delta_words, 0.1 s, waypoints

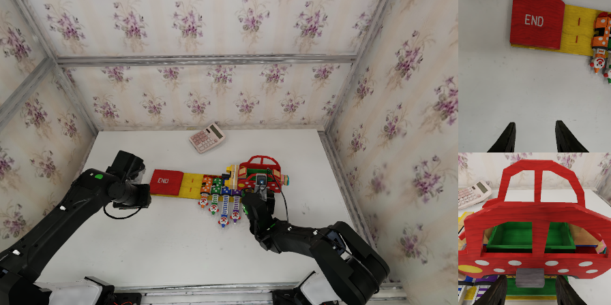R 115 773 470, 10 38 92, 99 -3 -10, 52. L -275 709 392, 8 93 35, 100 -9 0, 42. Camera 878, 1 76 65, 100 -1 0

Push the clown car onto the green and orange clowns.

R left 1 up 1 near 1 tipaway 0 close 52 L near 1 tipaway 0 open 1
